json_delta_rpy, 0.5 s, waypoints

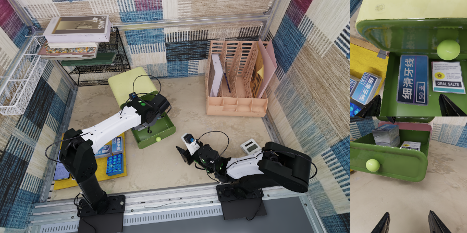R 216 -73 99, 74 59 -32, 62 -78 0, 50. L 335 117 178, 55 35 -76, 44 -89 -9, 76. Camera -150 -21 901, 55 -3 -84, -10 -100 -2

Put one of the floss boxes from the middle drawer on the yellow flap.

{"right": {"position": {"x": 0.0, "y": 0.1, "z": 0.1}, "rotation": {"roll": 0.1, "pitch": 0.0, "yaw": 0.0}, "grip": 0.56}, "left": {"position": {"x": 11.9, "y": -0.9, "z": -24.7}, "rotation": {"roll": -0.5, "pitch": -0.9, "yaw": -0.2}, "grip": 0.82}}
